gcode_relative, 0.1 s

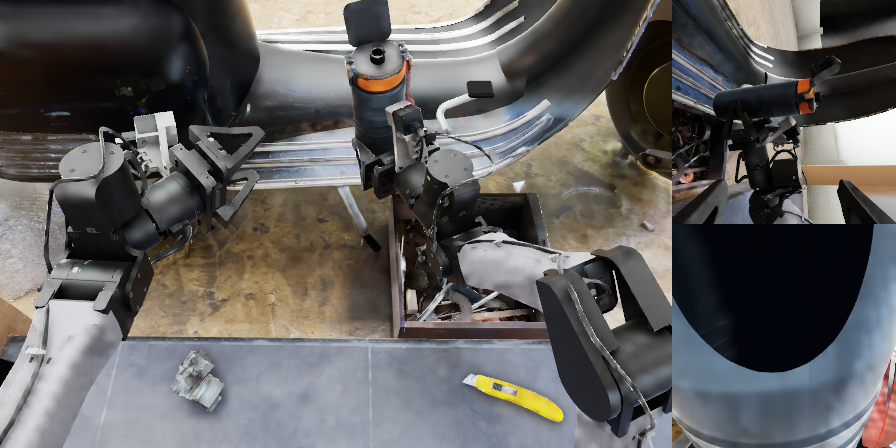R 527 -22 199, 89 46 -6, 46 -89 2, 76. L 379 144 325, 71 -69 -14, -2 -22 97, 80. Camera -17 25 807, 53 2 -85, 2 -100 -2

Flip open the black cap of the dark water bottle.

T1 G91 G1 X8.9 Y-2.3 Z-1.4 A-0.2 B-0.2 C-2.7 S34.1
T2 G91 G1 X-5.7 Y5.0 Z-5.9 A3.9 B-1.8 C0.1 S80.1
